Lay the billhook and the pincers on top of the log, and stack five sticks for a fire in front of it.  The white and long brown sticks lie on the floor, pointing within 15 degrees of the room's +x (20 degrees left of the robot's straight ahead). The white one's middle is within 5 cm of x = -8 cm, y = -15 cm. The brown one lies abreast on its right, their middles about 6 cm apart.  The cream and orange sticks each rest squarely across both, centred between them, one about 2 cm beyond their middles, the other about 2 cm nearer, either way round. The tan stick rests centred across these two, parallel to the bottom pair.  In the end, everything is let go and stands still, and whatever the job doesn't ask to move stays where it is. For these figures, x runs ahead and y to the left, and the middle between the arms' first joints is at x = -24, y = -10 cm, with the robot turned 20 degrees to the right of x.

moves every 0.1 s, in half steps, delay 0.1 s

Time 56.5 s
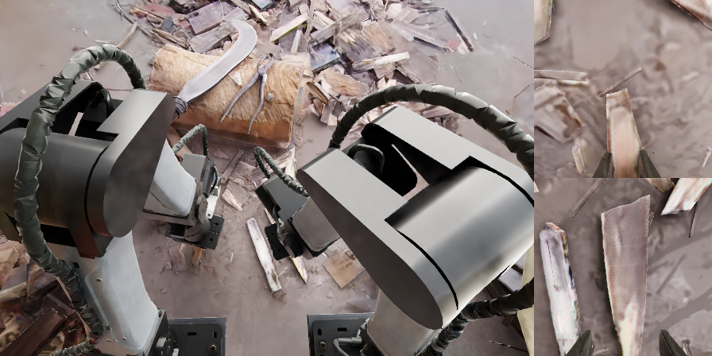C568 R512664286494599514595501533049 L467671286500600500596500473020

R524402564436592498500 L533428484496522501490
R534450583424600497493 L552430476496536501490
R532484581420598497493 L559432474493542502490
R526512565432572499495 L568452477495552503490
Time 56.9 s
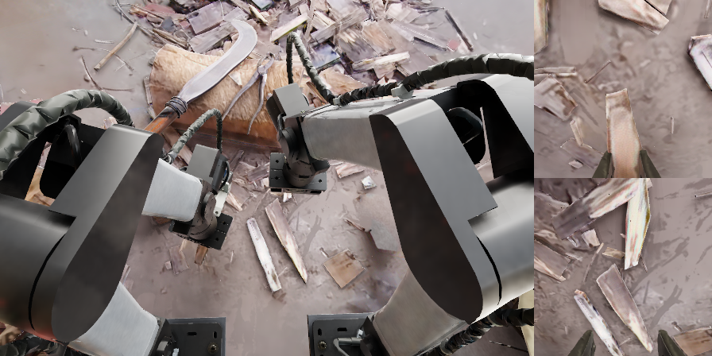C568 R514650309494600500599506489045 L473661285500600501592500461020

R516518558449548499500 L575466481496558501490
R506524518465524501500 L581480482498562501490
R495532486475512502500 L583486485498564501490
R495524464481506501500 L586490488500564500490
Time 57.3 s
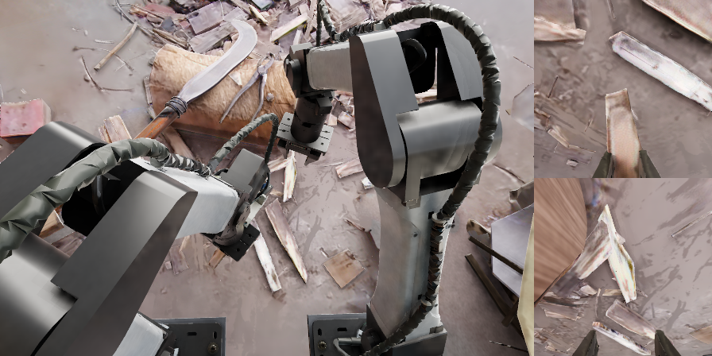C568 R517655323492598483593502464042 L485656281499600499576500435020

R495512465484506500500 L584496487500564500490
R495504472487504501500 L585504485500558500490
R496502476489504501500 L587508486500550500490
R496502476489504501500 L575516491500538500490
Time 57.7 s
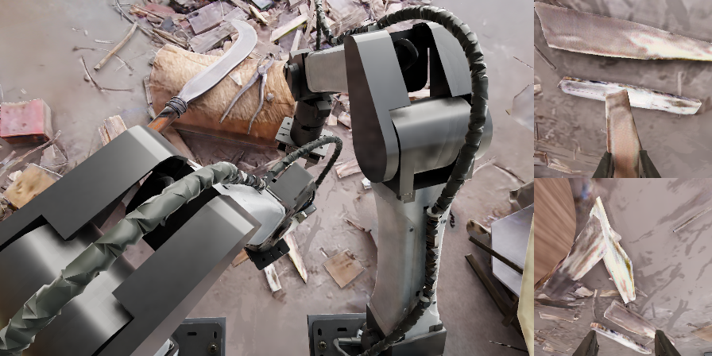C568 R517657322491598480593501463042 L499657278499600499550500413020

R496502476489504501500 L559520495500528500490
R496502476490502499500 L537526501501516498490
R497504481492502500500 L527528507503508497490
R497504487494500500500 L520518509503504495490
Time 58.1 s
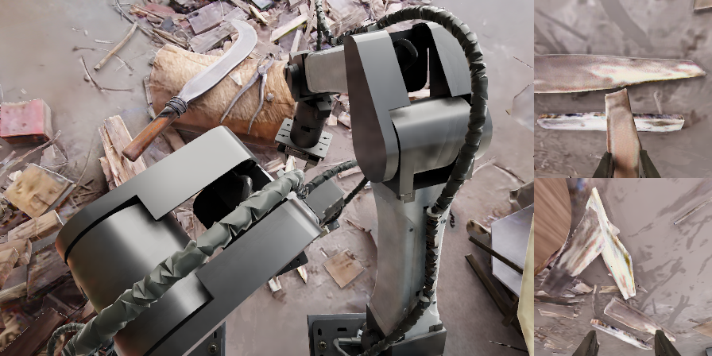C568 R517657320491597477592500462042 L506661276497600497537499407020

R500502494 L522506512503504495490
L520498511505502495490
L518496511503502495490
L516496508
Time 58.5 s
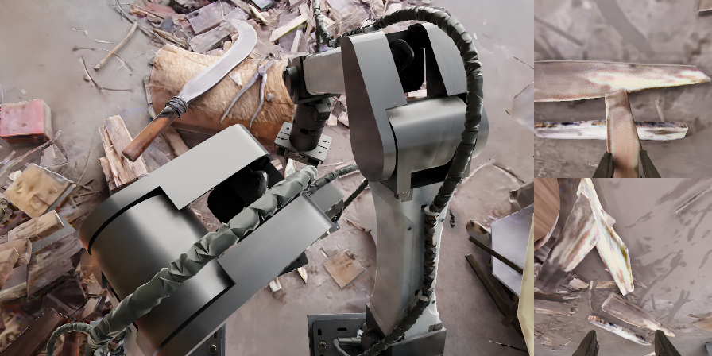C568 R517657319490596475592499461042 L507663276497600498537499407020

R501498504 L514496510
L513496507
L509498506
L504500501
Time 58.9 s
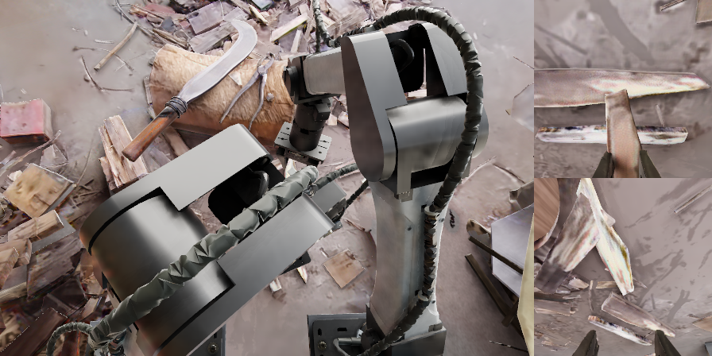C568 R517657319490596475592499461042 L508663277499600499536500407020

hold
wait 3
R499518498 L504518499
R496536493 L507534498
R492564483502502499500 L507546498
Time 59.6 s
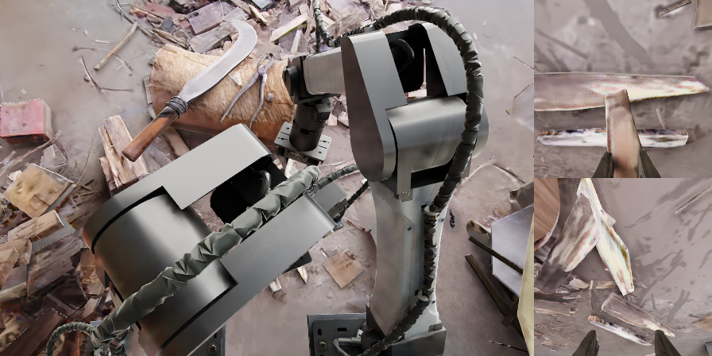C568 R517658319490596475592499461042 L509664277499600499536500407020

R490588475 L508548500
R487586478 L511536505
R488572491 L513528507503496497490
R489550503508504502500 L511518507503496497490
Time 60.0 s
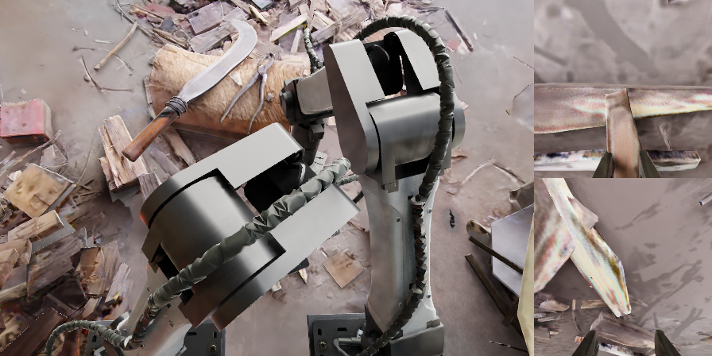C568 R516669313492596472592497462042 L508672276497600498535499406020

R490536508508504502500 L509514506
R491534504506504502500 L503508503
R491536502 L501504502
R491536502
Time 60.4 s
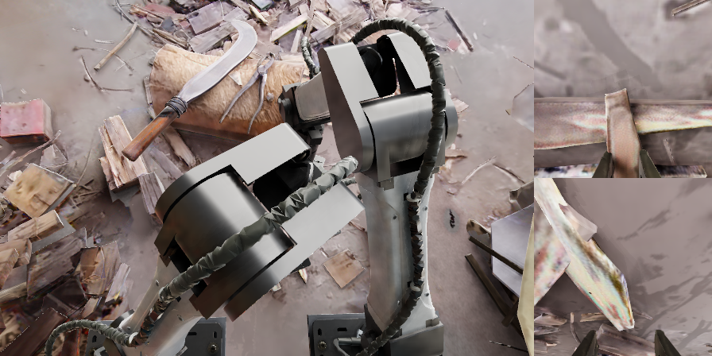C568 R516671314491596474592498461042 L510673277498600499535499406020

R492534500
R492534500
R492534500
R492534500
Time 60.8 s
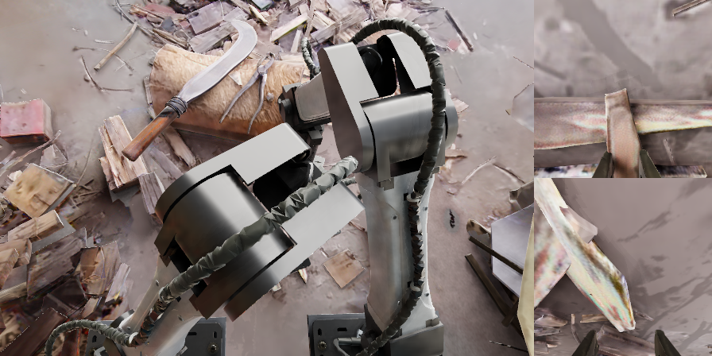C568 R516671314491596474592498461042 L510673277498600499535499406020

R492534500
R492532498
R495532497
R495532497
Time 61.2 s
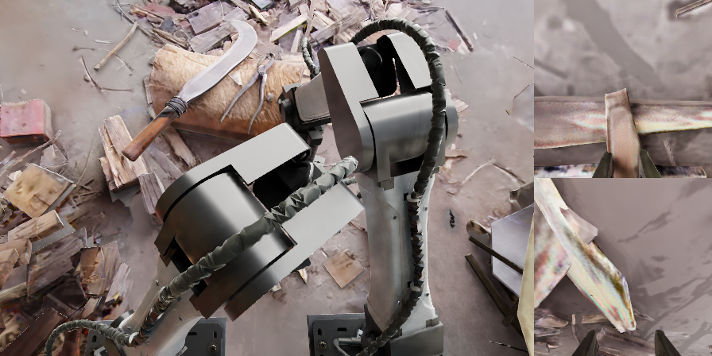C568 R516671314491596475592498460042 L510673277498600499536500407020

R495532497
R495532497
R495532497
R495532497
R495532497
R495532497
R495532497
R496518499507500498500
R497502503514500495500
R497492510526500488500
R500476508533502484500
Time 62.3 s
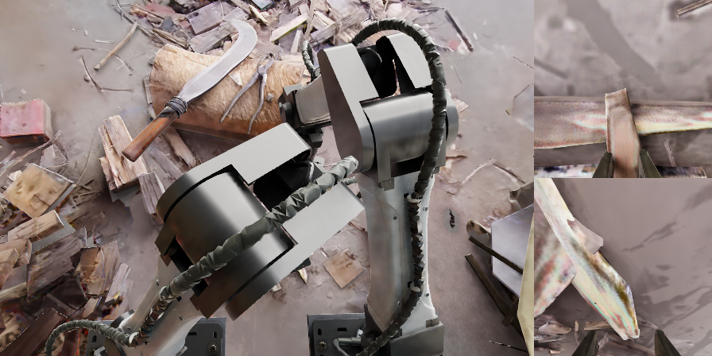C568 R516673315490597479591500459042 L509674277498600499537500407020

R500472508534502482500
R497468536539504485500
R499468558537504491500
R501472552528504495500
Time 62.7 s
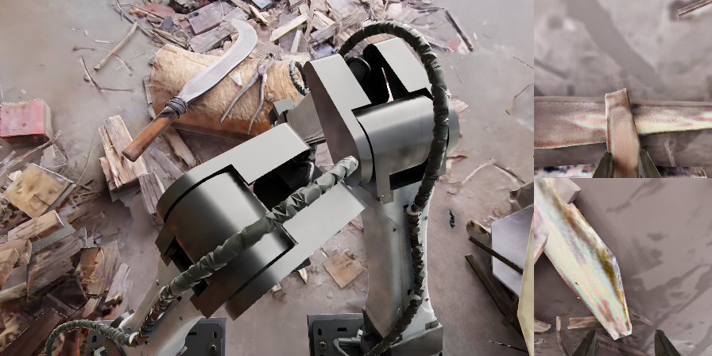C568 R515674310498599486592497460042 L509674277498600499537500407020

R502472538521504497500
R502470532518504496500
R501470527515502498500
R501468529515502498500
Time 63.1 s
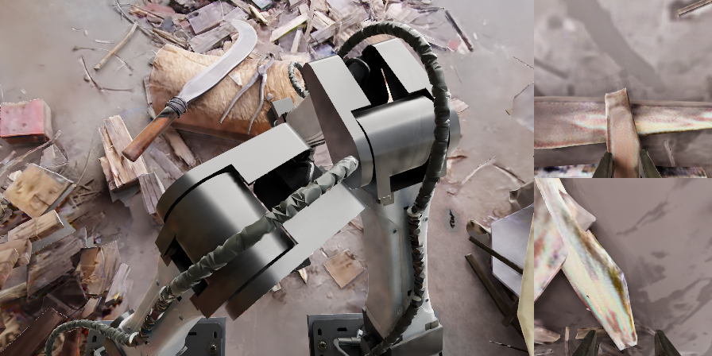C568 R515674313499600491591498459042 L509674277498600499537500407020

R497470526513502499500
R500482516509500498500
R501494504
R501504496
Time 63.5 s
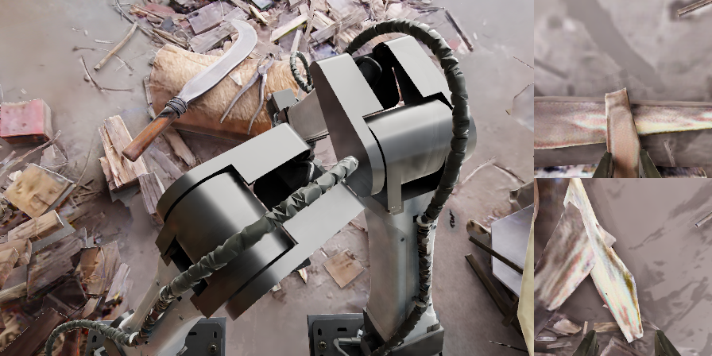C568 R515670317499600498591500459042 L509674277498600499537500407020

R502504494
R500504494
R502504494
R501502496
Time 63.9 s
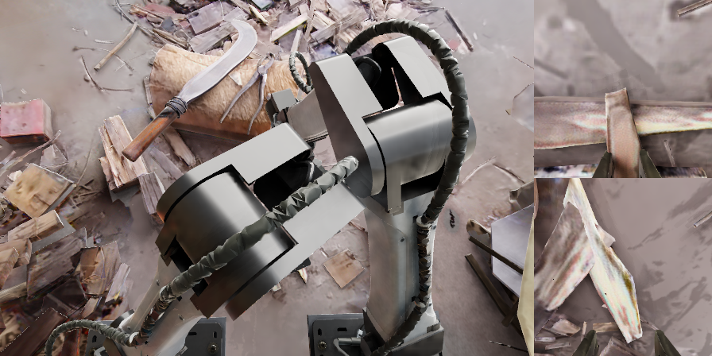C568 R515670316500600498591499459042 L509674277498600499537500407020

hold
R501502498
R501502498
R501502498
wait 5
R501516498
R499530498
R499538498
R499542498
R498534501
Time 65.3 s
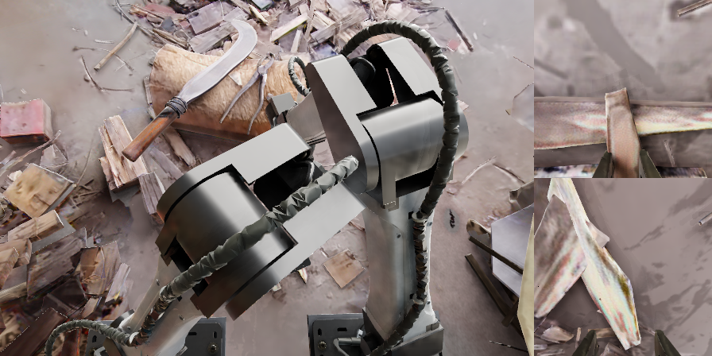C568 R516673315500600497591498459042 L509674277498600499537500407020

R497526505
R497518505
R497514505
R497510503
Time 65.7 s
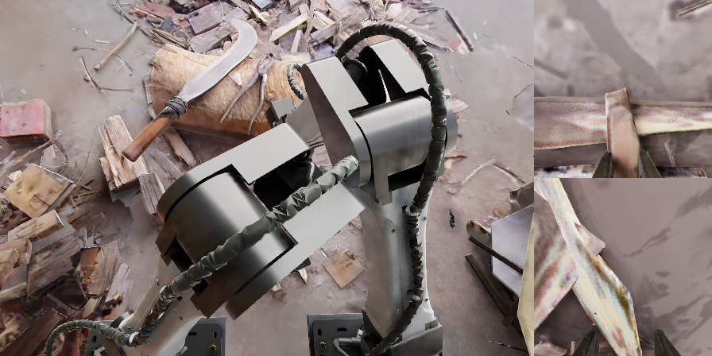C568 R516675315500600497591499459042 L509674277498600499537500407020

R498510501
R498510501
R498510499
R498510499
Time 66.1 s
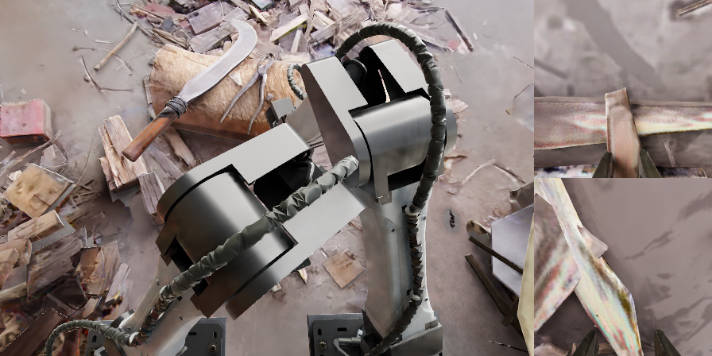C568 R516676316500600498591499459042 L510674277498600499537500407020

R498506499
hold
hold
R500502500499500502460 L500500500500500500519
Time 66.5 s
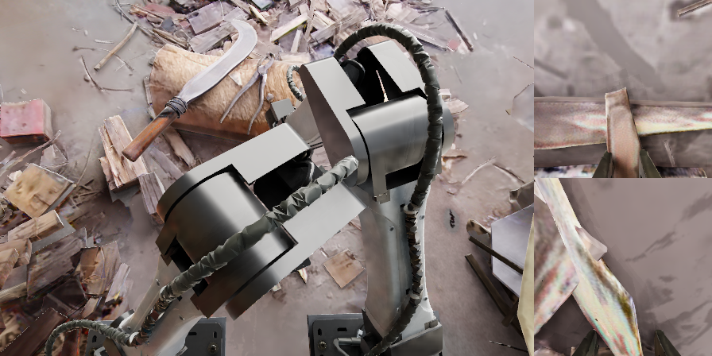C568 R515676316500600498591499459042 L510674277498600499537500407020

R500504500499500502460 L500500500500500500519
R501502498498500499478 L500498500500500500517
R501502498498502499479 L499492502
R506500500498510499479 L501480504
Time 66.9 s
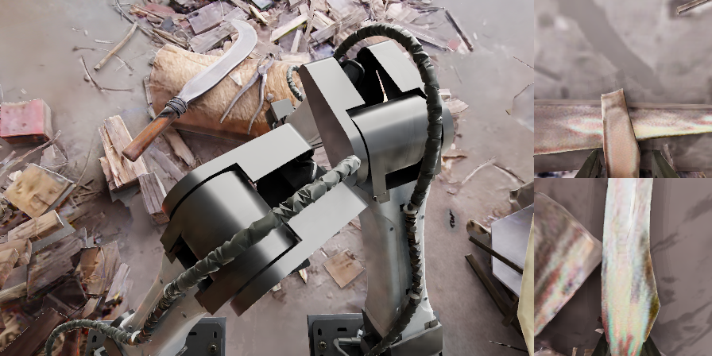C568 R515677316500600498591499459022 L509675276499600498537499407039

R511500499500518500490 L501470504
R513496497500520500490 L492444500
R514492495500520500490 L484422498
R516482496500514500490 L449398489
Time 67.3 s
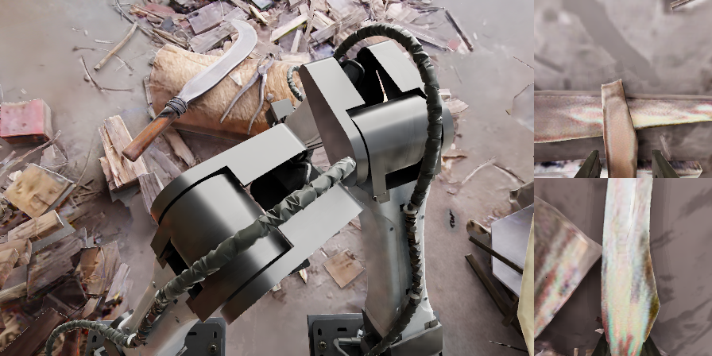C568 R515677316499600498589499455022 L509671276499600498537499407039

R518472494500512500490 L416388482
R521456491498508499490 L374398500499498504500
R523440492500506500490 L354412519499498504500
R517412490502510501490 L351440556506480502505
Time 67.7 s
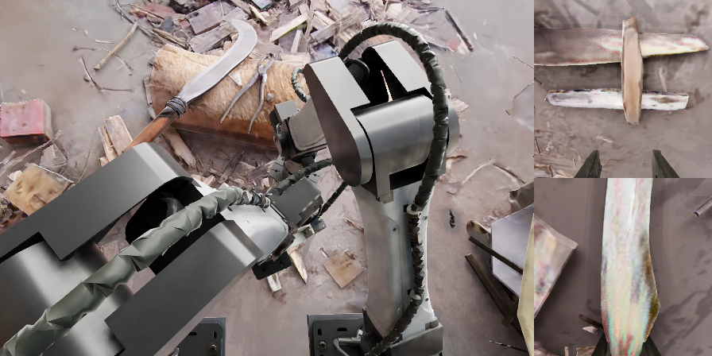C568 R517676314500600496587498451022 L497655276502600501540500408039

R514392487506516502490 L354460573513466497505
R500394469506528502490 L369480596520448493505
R489406449506538502490 L383488614528438489500
R466434427503552503490 L407508624532440488500
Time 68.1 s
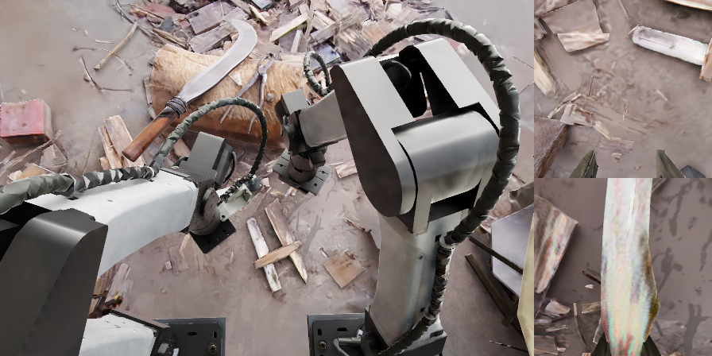C568 R518663311499600499583501445022 L473649288503600507564504423045

R443454410503560503490 L424526631532444488500
R428470411505568505490 L458538611529462491500
R424476420509576506490 L482540590527476493500
R426486435513574507490 L499518566524488496500
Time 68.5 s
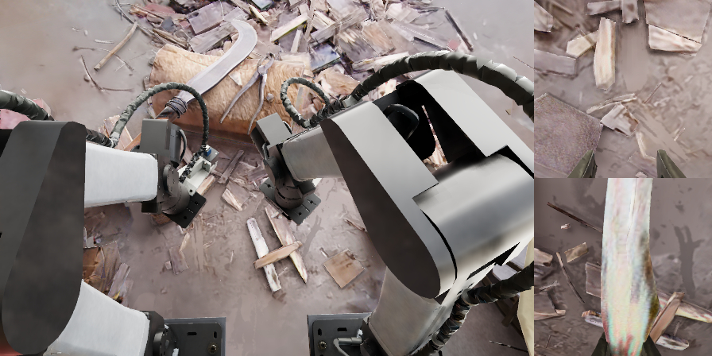C568 R510658295499600498569499427022 L460657300503599515583506444045

R428492444513568507490 L503500552519492497500
R439502457513558507490 L503486542517496498500
R450508470513548507490 L501486533513496499500
R470516490511536505490 L501488527509498498500
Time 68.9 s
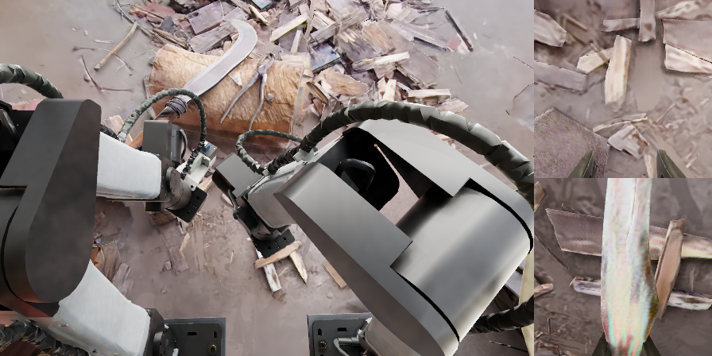C568 R499659283497600500548502412022 L460659304503598520584508447045

R487526501508526502490 L500488525509498498500
R500522506506516500490 L500490523507498498500
R505510505504510499490 L502492517506498500500
R502498507506506500490 L501494511
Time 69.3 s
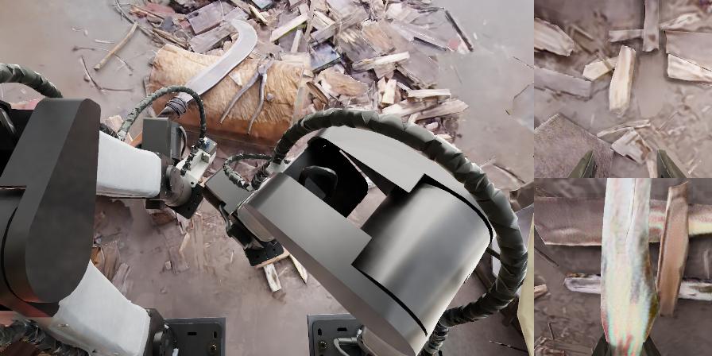C568 R496664281496600503538504407022 L461658306504597523585509448045

R502494507506504500490 L501496504
R505494505 L498496501
R505494503 L498496501
R505494503
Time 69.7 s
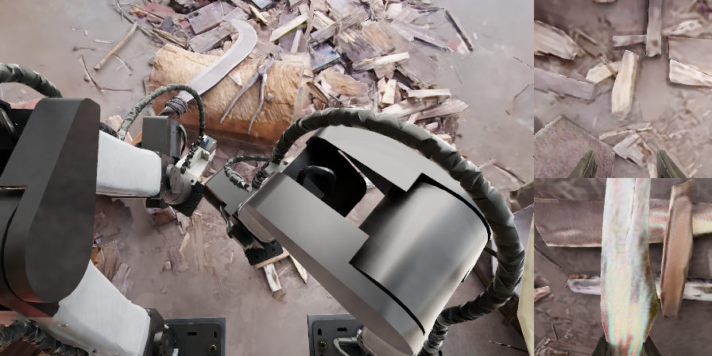C568 R495664282496600504537505407022 L461658307504597523585509448045

R501494502
R499494502
R498494501
R497494503
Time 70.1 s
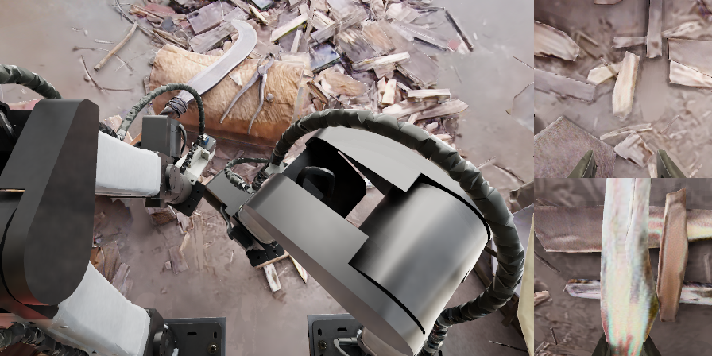C568 R496664282497600505536506407022 L461658307504597524585509448045

R497494503
hold
hold
hold
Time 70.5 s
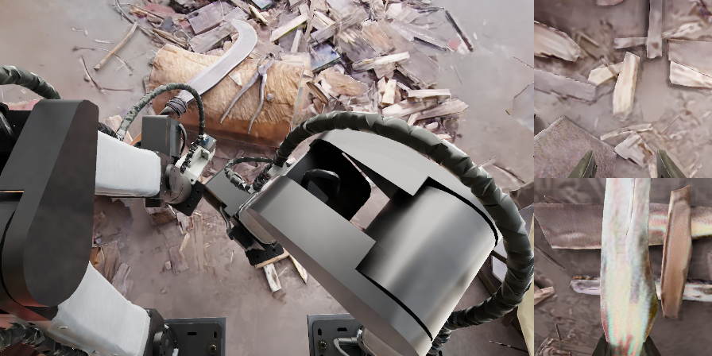C568 R496663282496600506536507407022 L461658307504597524585509449045

hold
R502518499498494499490 L500518506
R504536499498488499490 L501536513
R504550499498488499490 L500562523
R507562496498488499490 L502580525
R505554495498490499490 L502574523
R502542501499494502490 L502560525
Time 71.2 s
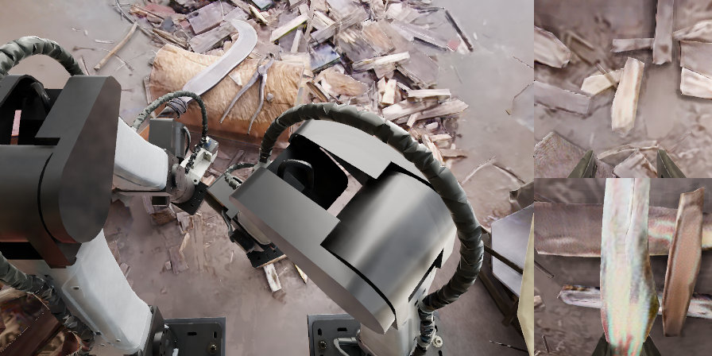C568 R496668282497600505540506409022 L461666309504598522585508448045

R497532503 L503542521
R499528502 L501538513
R502522501 L501532502
R502518499 L500528500
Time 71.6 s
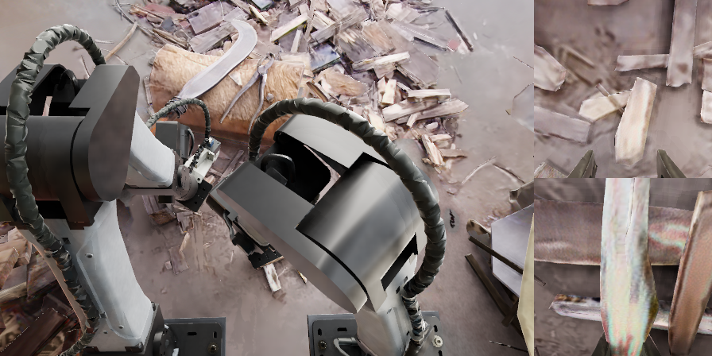C568 R496672282496600506542507409022 L461672313504597524585509448045

R503516497 L501522498
R505516497 L500518494
R505516495 L500518492
R505514495 L501518490
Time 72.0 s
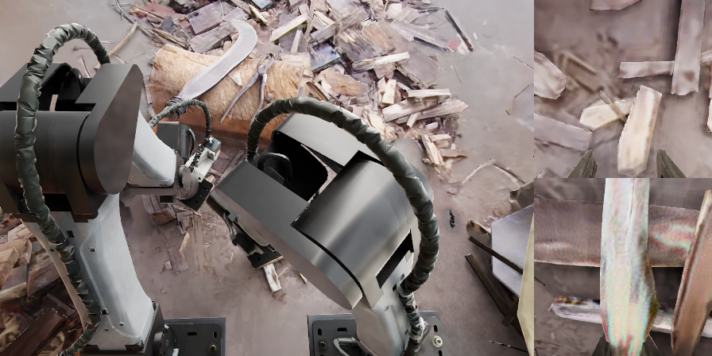C568 R496673282496600506542507409022 L461673314504597525585510448045

R501506498 L501518488
L501518488
L501514490
L500508494
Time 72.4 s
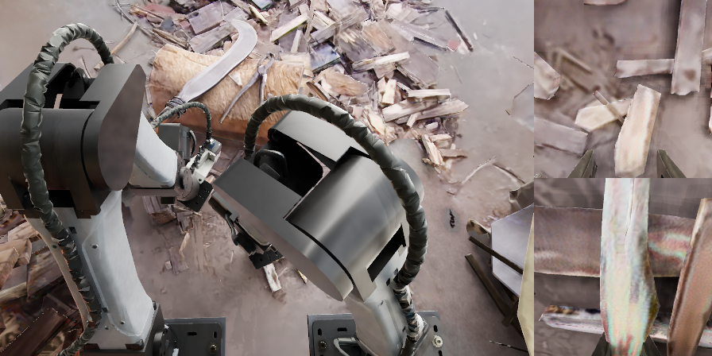C568 R497674282496600505542506410022 L461674313504597525585509448045

L499504496
hold
hold
hold
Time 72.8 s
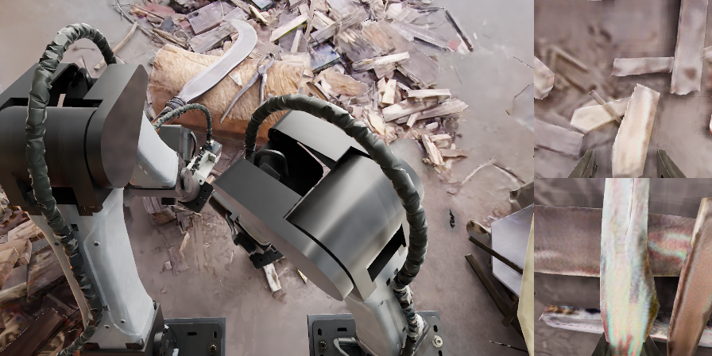C568 R497674282496600505542506410022 L461675313504597524585509449045

L499500496
hold
hold
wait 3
R502500501501500498514 L499502496498502499460
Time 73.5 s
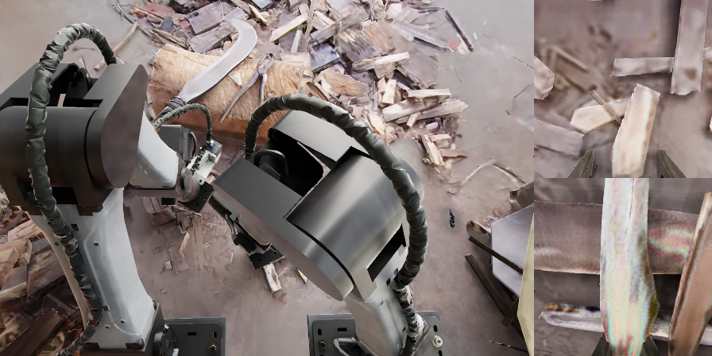C568 R496674282495600505542506410022 L461675313504597524585509449045

R502500501501500498514 L499502498498502499460
R502500501501500498512 L501500498498502499476
L501500498498502499478
R502490499 L502492501500502500478
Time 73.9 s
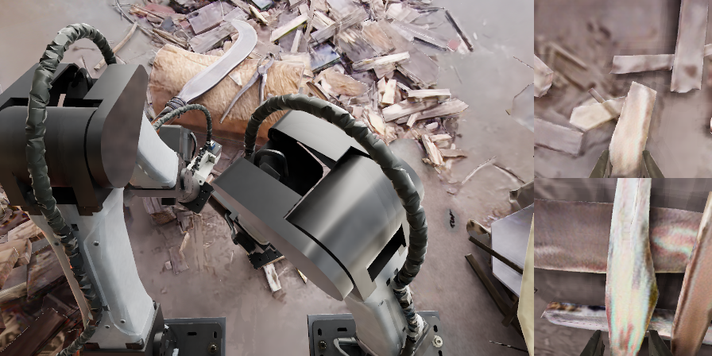C568 R496674282495600505542507410034 L461675313504597524585509449024

R504480499 L500484500500502500478
R504458501 L502470501
R499436504 L501454504
R513402514 L505434505
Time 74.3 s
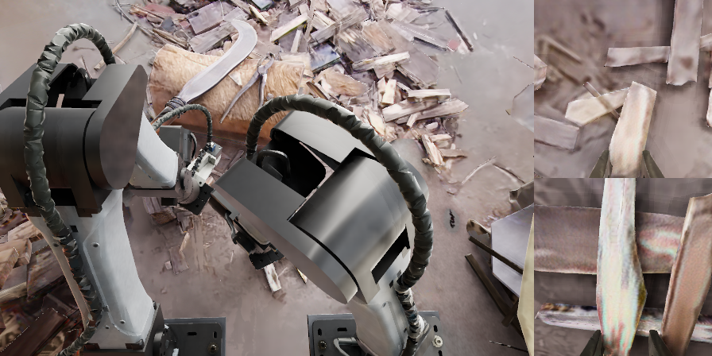C568 R497672281497600503542505410034 L461674311504598522585508448024

R535382517 L508422508504498499490
R584392526 L519410492502492499490
R625414527497498495500 L531404477501486498490
R654444520492494492512 L554422452497468495490
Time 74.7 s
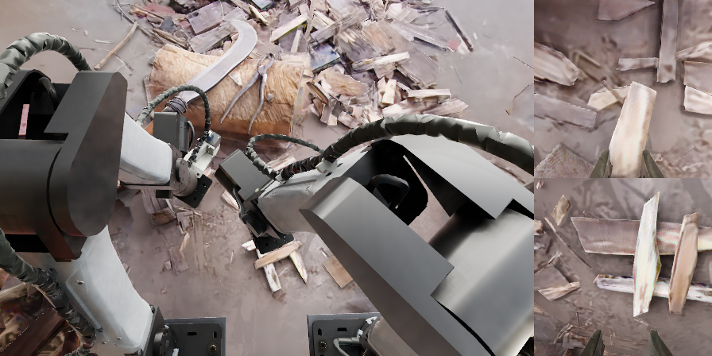C568 R501654289492599509539512408034 L463663312504597525585510449024

R657460515489488493512 L570444438497452495490
R646462518491482496520 L580470424494434492490
R638460526494478500514 L581482422496422493490
R622456530498478501516 L577486429500410492490
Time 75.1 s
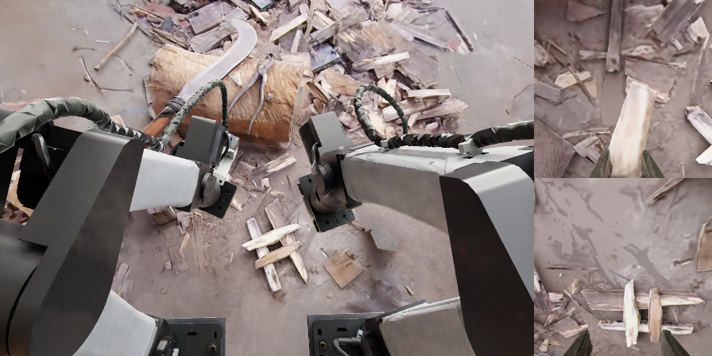C568 R528648294497600505533506406055 L476655302503597523592507462024

R609452541501478502509 L577486437504404493490
R578460533503478503507 L576488439504402493490
R554468523501478504500 L576488439506400493490
R523482508499482504500 L576492446506410493490
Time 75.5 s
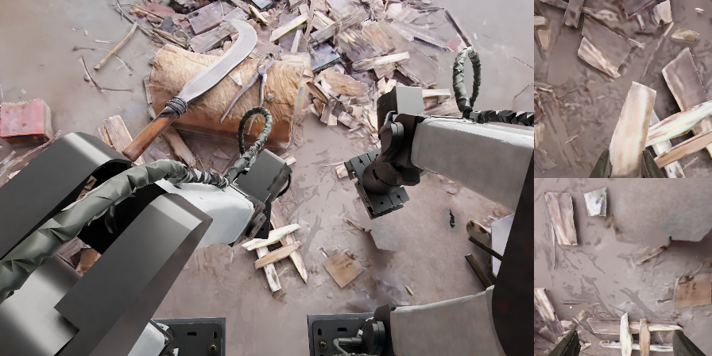C568 R548643301498600505535506407068 L491654290497598521600504495024

R504492501498486506500 L573502449506420493490
R494498498499490504500 L557514455505434497490
R494498500501494504500 L545520462504446499490
R495496503501496504500 L525526482506460502490
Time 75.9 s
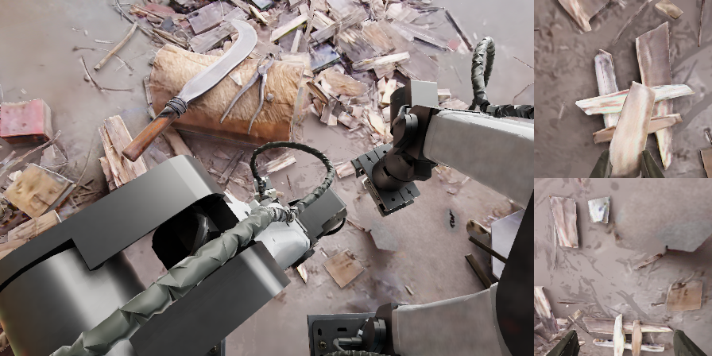C568 R550641301497600504541505409069 L504656280493598519597502525024

R495496505 L513528497508472500490
R495496505 L504518507508482500490
R498496506 L507506514509490498490
R499498504 L507496514509494498490
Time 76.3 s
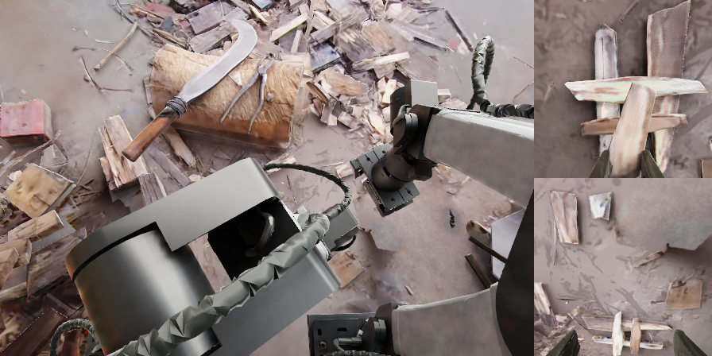C568 R549641301496600504542505410069 L506661277490598518593503536024

L503494513506496500490
L501494511506496502490
L501494511506496502490
L502496509506496502490
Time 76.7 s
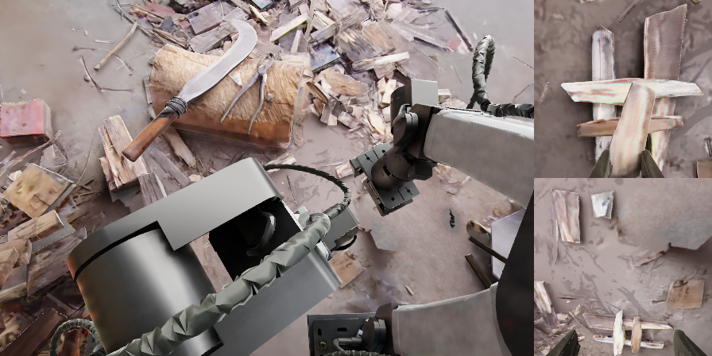C568 R549641301495600504543506410069 L506661277490598519593502538024

L502496507
L501496504
hold
hold
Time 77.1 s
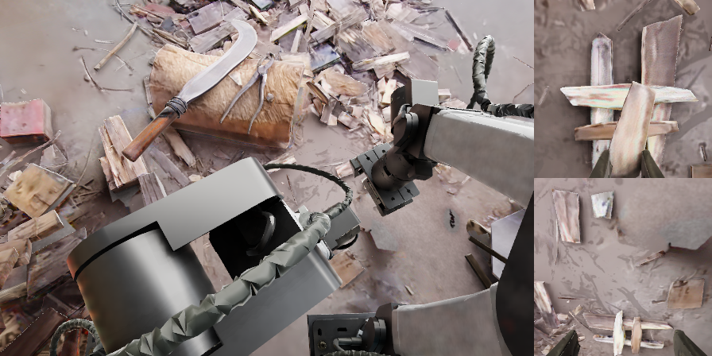C568 R549641301495600504543506410069 L506660279490597521592501539024

hold
hold
L502518494498494499490
L503534490498486499490
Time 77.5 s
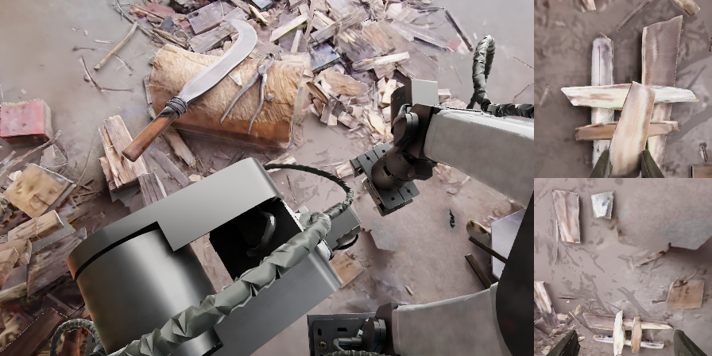C568 R549641301495600504543506410069 L506660278489597521592501540024

L504546491500484500490
L505550495501484498490
L510540503503488495490
L513530507504492493490
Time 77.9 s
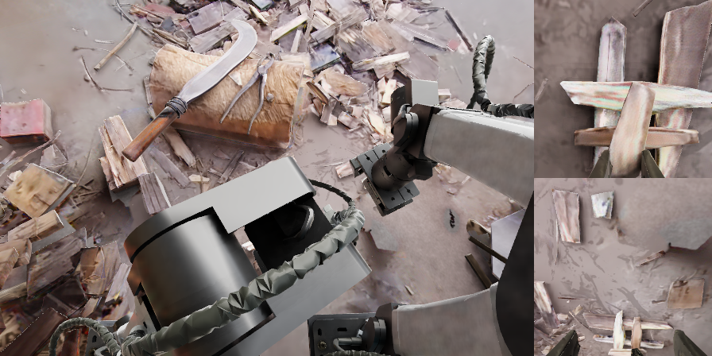C568 R549641301495600504543506410069 L505667276485597519589505545024

L513522507504496493490
L511516507503498495490
L507512504
L505508503
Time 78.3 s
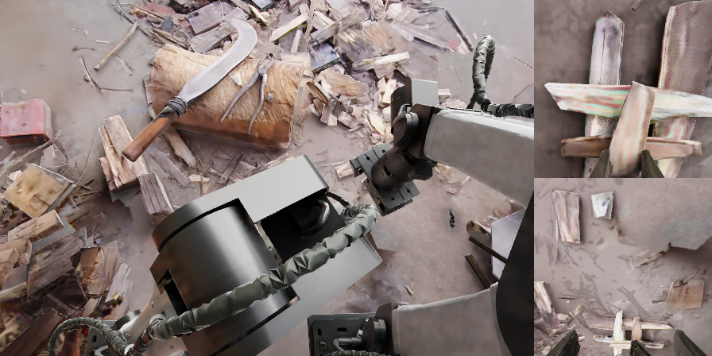C568 R549641301495600504543506410069 L506670277486597519588503547024

L504506501
L502504501
L502506501
L500504500
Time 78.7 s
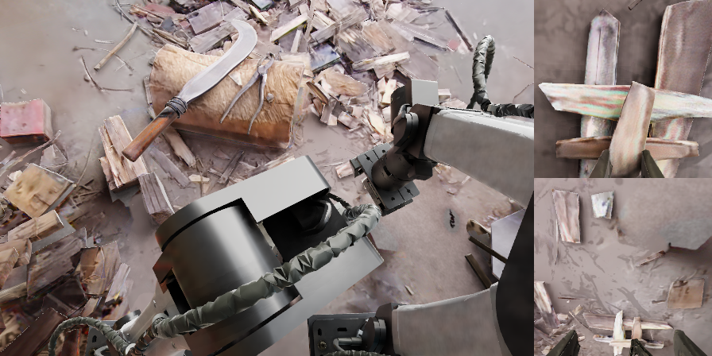C568 R549641301495600504543506410069 L507670277487597520588502547024

hold
hold
hold
hold
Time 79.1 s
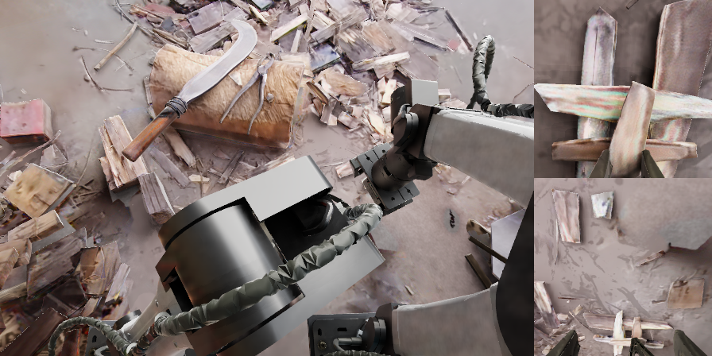C568 R549641301495600504543506410069 L507670277488597520588501547024

L496500499
L496500499498500499516
L496500499498500499516
L496500499498500499514
L499498498
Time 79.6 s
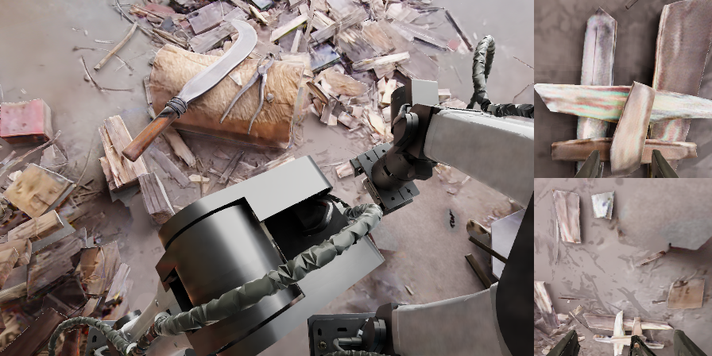C568 R549641301495600504543506410069 L507671277488597520588501547038

L499488498
L501476498
L501446498
L504418501
